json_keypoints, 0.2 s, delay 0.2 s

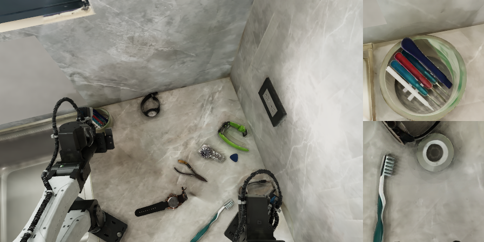R 175 -171 137, 22 -5 -97, -17 -99 1, 37. L 237 367 75, 62 36 -70, 50 -87 0, 92. Camera 109 -14 864, 34 17 -93, 45 -89 0
{"right": {"points": [148.8, -164.4, 254.2, 180.1, -142.6, 137.0, 170.4, -198.9, 137.8]}, "left": {"points": [162.0, 324.4, 158.1, 264.5, 318.9, 74.5, 208.8, 415.8, 74.5]}}

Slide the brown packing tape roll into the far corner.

{"right": {"points": [148.9, -164.3, 254.2, 180.2, -141.9, 136.9, 170.3, -199.5, 137.8]}, "left": {"points": [161.2, 325.6, 161.0, 265.2, 321.6, 78.9, 207.8, 418.8, 78.9]}}
